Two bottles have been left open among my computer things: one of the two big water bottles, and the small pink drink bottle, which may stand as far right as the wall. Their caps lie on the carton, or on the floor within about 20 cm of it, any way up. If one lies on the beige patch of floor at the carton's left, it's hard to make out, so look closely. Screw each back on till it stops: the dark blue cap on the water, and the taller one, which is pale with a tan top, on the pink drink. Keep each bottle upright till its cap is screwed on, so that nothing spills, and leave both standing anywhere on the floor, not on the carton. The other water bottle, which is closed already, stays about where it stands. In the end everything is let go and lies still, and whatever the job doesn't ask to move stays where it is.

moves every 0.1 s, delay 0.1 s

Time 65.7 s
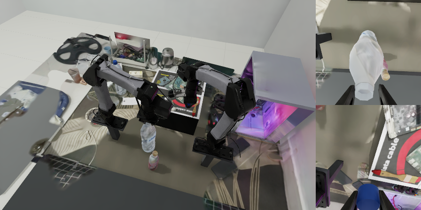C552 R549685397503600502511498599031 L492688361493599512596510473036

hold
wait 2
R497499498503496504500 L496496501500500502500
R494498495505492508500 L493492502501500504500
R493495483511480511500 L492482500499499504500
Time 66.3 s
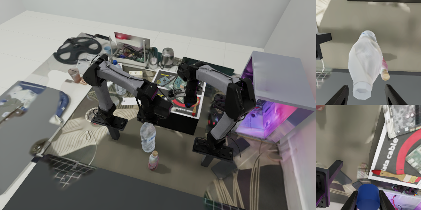C552 R548685398502600504511496599031 L492688361493599512596510473055

R492496470515469513500 L494473496498499504500
R490494458519456510500 L498467489488496501537
R488490456523448508500 L500465484479493500537
R484485459526441502500 L499467487468488498520
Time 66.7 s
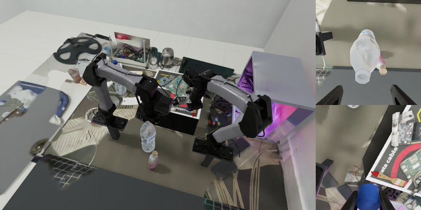C552 R547680388488597521482477596031 L493680360495600508596507474081

R485481463527440497500 L500465493460483497500
R478475469525440491500 L495469498454481499500
R475472471523442486500 L491475497450483502500
R465468477517447482500 L491487495447487506500
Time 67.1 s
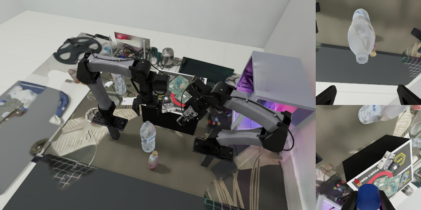C552 R539671377468589532437454563031 L494669362501598480600497492091

R456468481513453481500 L495491493445489506500
R448482488506462478500 L502502496446493504500
R444496490501468476500 L508510500446496502500
R443512495497475475500 L512530507453502499500
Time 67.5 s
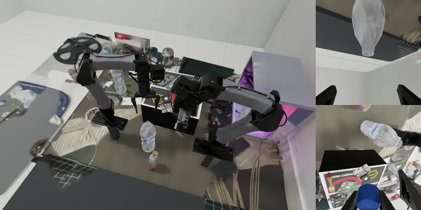C552 R518657368466591525408462510031 L492668368503577436599507513091

R443523496494479475500 L513544513460505495500
R449532499491484477500 L507548511469508488500
R454539500489487478500 L503547510474509484500
R467537500490490483500 L500533504480507484500
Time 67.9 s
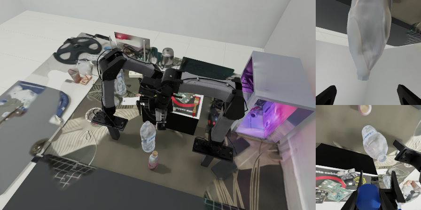C552 R498661369481596519402481495031 L494682373497553416599516506091

R477531500492493487500 L501523502484505486500
R492520498494495491500 L502509499488501489500
R499513496495497494500 L503502499491498493500
R504512495495498494500 L504498499492496497500
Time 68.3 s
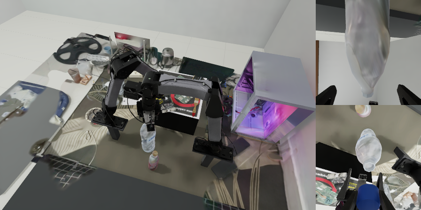C552 R486669370490598514401492488031 L492691375492544410600503493091

R505512495495498494500 L504497498492495500500
R504512496495498494500 L504497498492494501500
R504512496495498494500 L504497498492494501500
R503511496495499495500 L503497498493494502500
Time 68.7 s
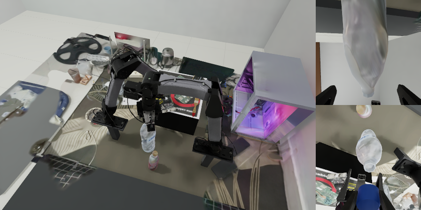C552 R486670369491599513401493487031 L492691375494542410600499493091

R502508498496499496500 L501497498494496502500
R502504499 L500497498496497503500
R502501501 L499497498498499502500
L499498499
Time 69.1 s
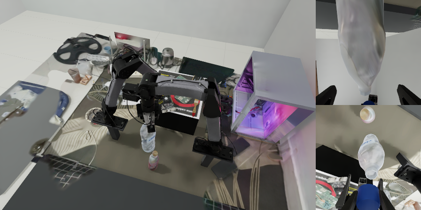C552 R487673368495599509401496486031 L493691375497538408600499497091

L499499499
L499499500
hold
hold
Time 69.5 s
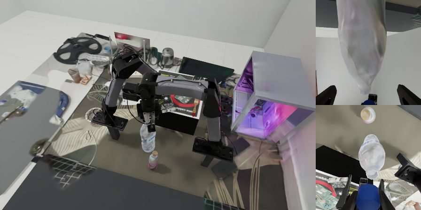C552 R487673368495600509401496486031 L493690375497537407600501498091

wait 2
R498502501501501501500 L500502498
R496503501 L501503496501500498500
R494508500501500502500 L501505490
R493513499 L501508485501499496500
R493518498 L504510479502499494500
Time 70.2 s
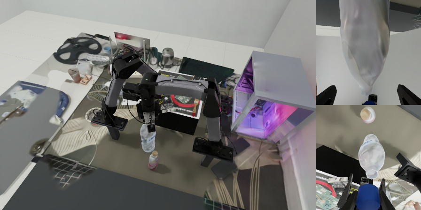C552 R487673368495599509401496486031 L492691373497536407600503498091

R494522497500499502500 L508510477503499492500
R495518497 L511509476503498491500
R495513497500499502500 L513509476503498491500
R495507497501499503500 L511508477502498492500
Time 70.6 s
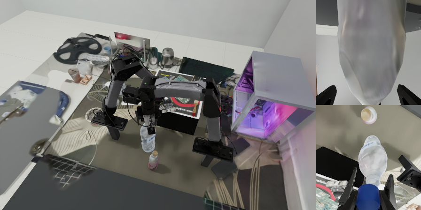C552 R487678368497600508401498486031 L490694365495536407600504496091

R495504497501499503500 L511507479502498493500
R496504497 L510504485502498495500
R496503498 L509502489501498496500
R497503498 L509500494501498495500
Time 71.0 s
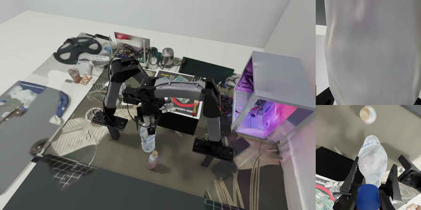C552 R487679368496600508401497486031 L490696359494536407600506496091

R497503497 L508499497501498494500
R497502498 L508498498501499494500
R497499499 L508498498501499493500
R498497499 L507498498501500493500
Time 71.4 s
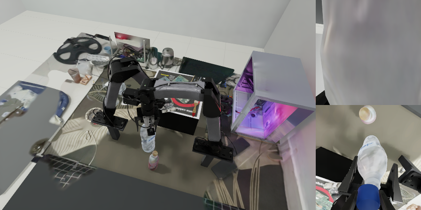C552 R487680368496600508401497486031 L490697358495536407600508497091

R500497499 L507498498501500493500
R501497499 L507498499501500493500
R501497499 L506499500501500495500
R501496500 L504499500500500497500
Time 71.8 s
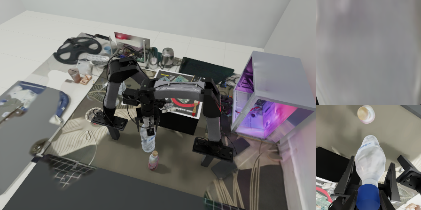C552 R486681368495599509401496486031 L491696358496537407600504497091

R501497500
hold
hold
hold
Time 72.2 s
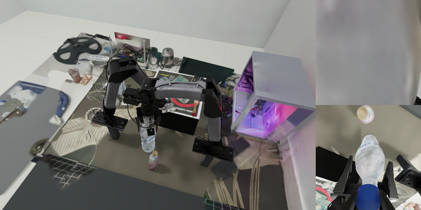C552 R486680368494599509401495485031 L491696358497537407600502498091

hold
R500501500
R500501501
R499503501
R499505501
R498508501500500501500
R497511502
R496513502
R494512503
R495513503
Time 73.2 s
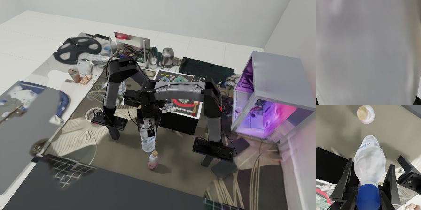C552 R486683368494599509401496485031 L492696358497537407600502498091

R496513503
R497510503500501500500
R498508502
R500507502
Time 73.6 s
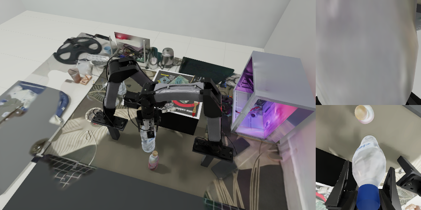C552 R486685368493599509401495485031 L492696358497537407600501497091

R500507502
R501507502
R501507502
R501507502
R501507502
R501507501
R501507501
R502507500
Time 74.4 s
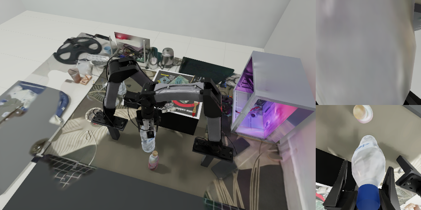C552 R485685368492599509401494485031 L492696358497537407600501497091

R501507500
R501506500
R501506500
R501506500
R501506500
R501506500
R501506500
R501506500 L500501500500500500495
R501506500 L500501500500500500495
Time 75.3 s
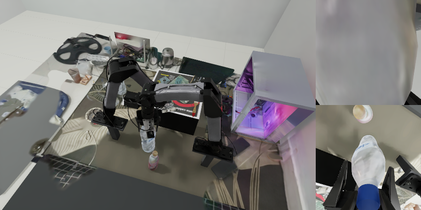C552 R485685368492599509401494485031 L492696358497537407600502497091

R501506500 L500501500500500500490
R501506500 L500501500500500500490
R501506500 L500501500500500500490
R501506500 L500501500500500500490
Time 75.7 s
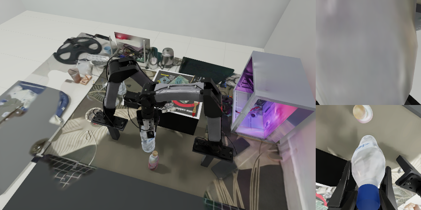C552 R485685368492599509401494485031 L492696358497537407600502497078

R501506500 L500501500500499500490
R501506500 L500501500500499499490
R501506500 L500501500500499499490
R501506500 L500501500500499499495
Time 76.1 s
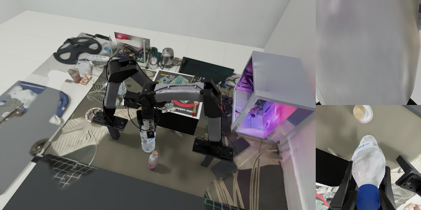C552 R485685368492599509401494485031 L491696358497537407600502497072

R501506500 L500501500500500499495
R501506500499506498500 L500501500500500499495
R501506500499512499500 L500501500500500499505
R501506499498528500500
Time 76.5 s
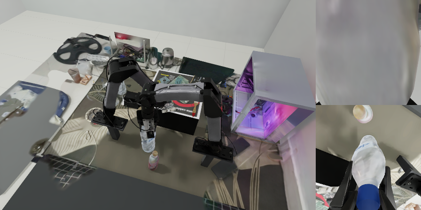C552 R485685368492599509401494487031 L491696358497537407600502497072

R501506500497542501500
R501506500497553502500
R501506500496560502500
R500506500496564502500
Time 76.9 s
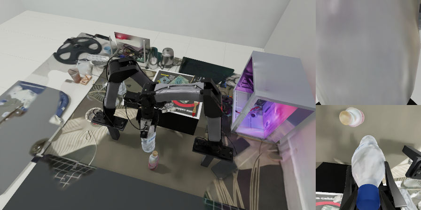C552 R487686369493599510403491523031 L492696357497537407600502498072

R500506500496566503500
R500506500496567503500
R500506500496568503500
R500506500496566502500
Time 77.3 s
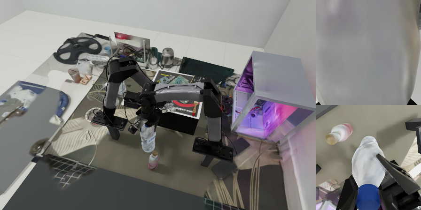C552 R490686369495599511434488574031 L492696357497537407600502498072

R500506500496564502500
R500504501496553502500
R501503501497542501500
R501502501498527500500
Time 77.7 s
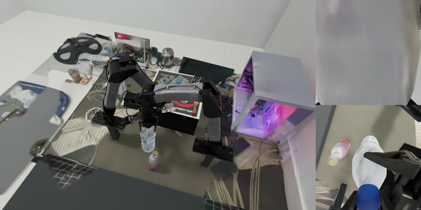C552 R492687367497599511484489598031 L492696357497536407600502498072

R501501500498516499500
R501501500498509499500
R501501500498506499500
R501502500499504499500
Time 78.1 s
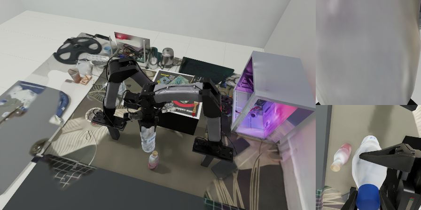C552 R493687367498599511500489599031 L492696357497536407600502498072

R501501500499503498500
hold
hold
hold
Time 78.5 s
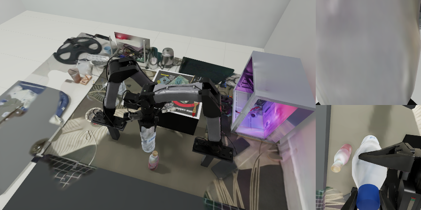C552 R493687366498599511503489599031 L492696357497536407600502498072

hold
hold
hold
hold
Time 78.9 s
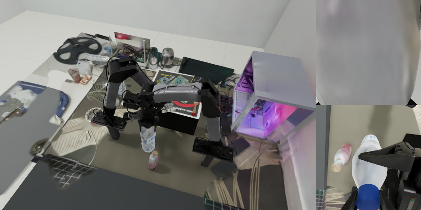C552 R493687366499599510503490599031 L492696357497536407600502498072

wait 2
R500500500499506501507
R500500500499511501500
R500500500499526502500
R500500500499538503500
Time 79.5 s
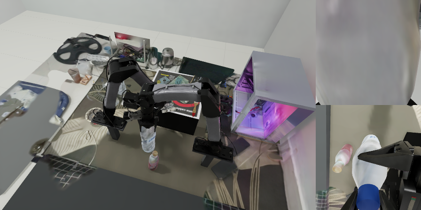C552 R493687366500600510507490599031 L492696357497536407600502498072

R500500501498550504500
R501500501498556504500
R501500501498560504500
R501500501498562504500
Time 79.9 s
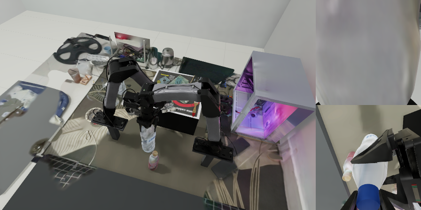C552 R493688364501600508551493586031 L492696357497536407600502498072

R501500501498564505500
R501500501498566505500
R502500500498565505500
R501500500498563505500
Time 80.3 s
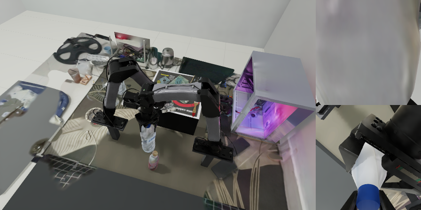C552 R492688361501600506589496545031 L491696357497536407600502498072

R501500501499553504500
R501500502500542504500
R501500502501530503500
R501500503501520502500
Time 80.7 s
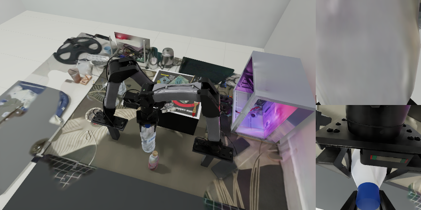C552 R491688359501600502600499503031 L491696357497536407600501497072

R501500503502514502500
R502499504502510502500
R502500504502507501500
R502500504502505501500
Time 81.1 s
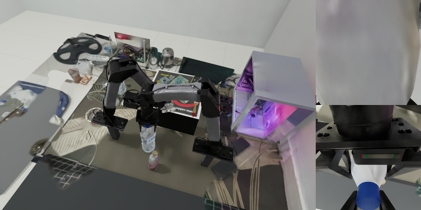C552 R490688358500600502600500493031 L491696357497536407600501497072

R502500504503504501500
R502500504503502501500
R502499504
R502499504
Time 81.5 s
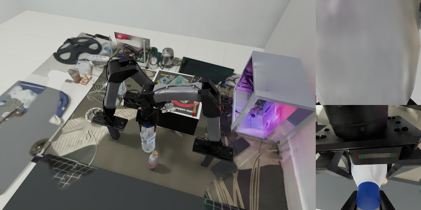C552 R490688358499600502599501488031 L491696357497536407600501498072

R502499504
R502499504
R501499504
R501499503502499499521 L500500500500499500520
R501499503502499499521 L500500500500500500520
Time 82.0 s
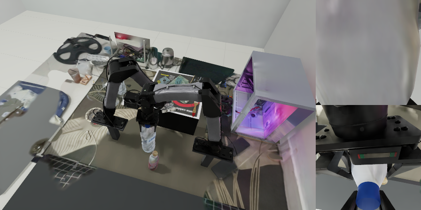C552 R490688358499600502599501487031 L492696357497536407600501498072

R500498501501499500513 L499498500500499501513
R497498498 L498494498497498504500
R496498496 L498493497497498505500
R496498496 L498493497497498504500
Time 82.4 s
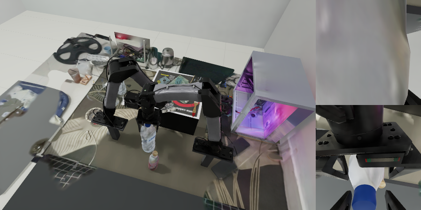C552 R491689360501600505599500487051 L492698358497540408600498496091

R501494495497499499500 L494490500497498508500
R507489493497499497500 L489488503497499511500
R509477492497499496500 L488484510496500511500
R508467492497499497500 L489482518497501510500
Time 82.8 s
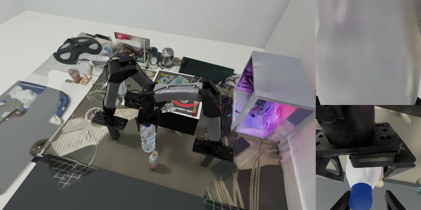C552 R493688360503600505599498487051 L491697358496539408600502496091

R505460492497499499500 L493482527498501506500
R503459492498499500500 L492485531498503505500
R498468493498499502500 L493488530498503503500
R493476494499499503500 L495490528498504501500
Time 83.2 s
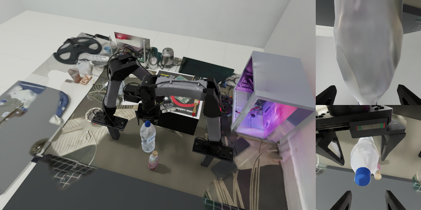C552 R493676360502600505599499487051 L491692367498538407600504499091

R494489495 L497494520499503499500
R495496494 L499497515499503498500
R496501494 L497498508
R496502494 L497499505498502502500
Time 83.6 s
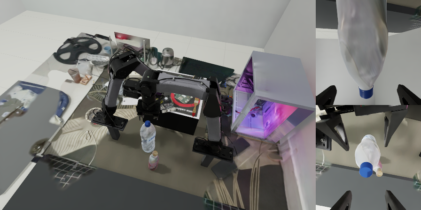C552 R492671360500600506599501487051 L492690373500538408600499499091

R495502494 L496499503498502504500
R495502494 L496500502498502504500
R495501495 L496500502498501504500
R496501496 L496500502498501504500
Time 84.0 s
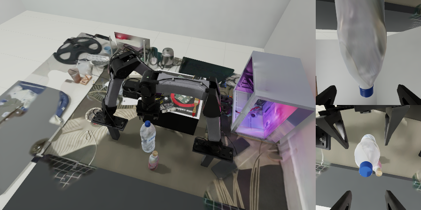C552 R492671360500600506599500488051 L492690374499538408600498498091

R498500497 L497500502499501504500
R499500498 L498499501499501503500
R499500498
hold
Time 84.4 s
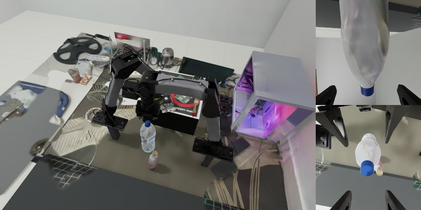C552 R491671359500600505599501487051 L492690374497537407600501497091

hold
hold
hold
hold
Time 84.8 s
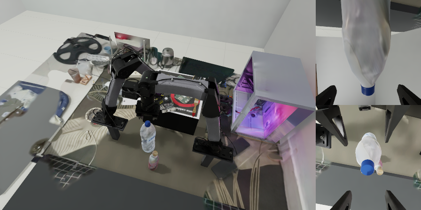C552 R491671359500600504599501487051 L491690374497537407600502497091

hold
hold
hold
hold
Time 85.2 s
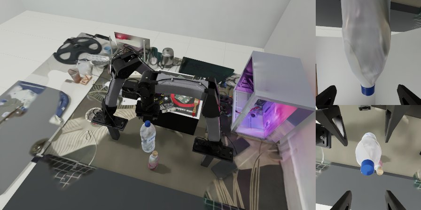C552 R491671359500600504599501487051 L491690374497537407600502497091

hold
hold
hold
hold
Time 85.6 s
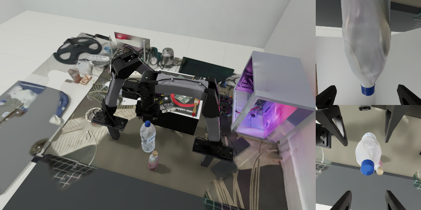C552 R491671359500600504599501487051 L491690374497537407600502497091

hold
hold
hold
hold
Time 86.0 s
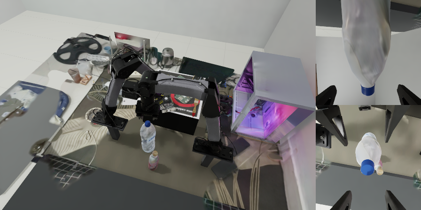C552 R491671359500600504599501487051 L491690374497537407600502497091

done
